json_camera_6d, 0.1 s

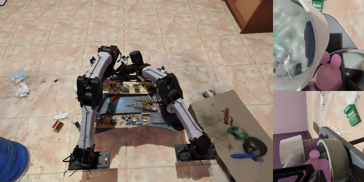R -149 -116 1037, -95 20 25, 32 46 83, 0. L -210 -75 992, -39 46 80, 55 -58 60, 77. Camera 888, -2 -50 -86
{"right": {"position": [-0.149, -0.116, 1.037], "rotation": [-0.050, -0.864, 0.502, 0.316, 0.463, 0.828], "gripper": 0.000}, "left": {"position": [-0.210, -0.075, 0.992], "rotation": [-0.742, -0.670, 0.028, 0.548, -0.582, 0.601], "gripper": 0.077}}

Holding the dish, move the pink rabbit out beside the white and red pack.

{"right": {"position": [-0.149, -0.114, 1.043], "rotation": [-0.046, -0.862, 0.504, 0.319, 0.466, 0.825], "gripper": 0.000}, "left": {"position": [-0.211, -0.068, 1.004], "rotation": [-0.743, -0.669, 0.035, 0.552, -0.582, 0.598], "gripper": 0.078}}
